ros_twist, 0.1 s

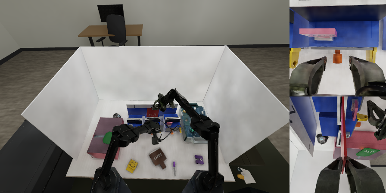R 468 8 261, -4 62 -78, -100 -7 0, 3. L 381 15 70, 34 10 -94, 8 -99 -8, 44. Camera -123 36 1010, 69 4 -72, 3 -100 -3

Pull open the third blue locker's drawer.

right_twist: {linear: {x: -0.020, y: -0.145, z: 0.042}, angular: {x: 0.00, y: 0.00, z: 0.00}}
right_gripper: {position: 0.000}
left_twist: {linear: {x: -0.071, y: -0.089, z: 0.086}, angular: {x: -0.14, y: 0.00, z: 0.02}}
left_gripper: {position: 0.044}
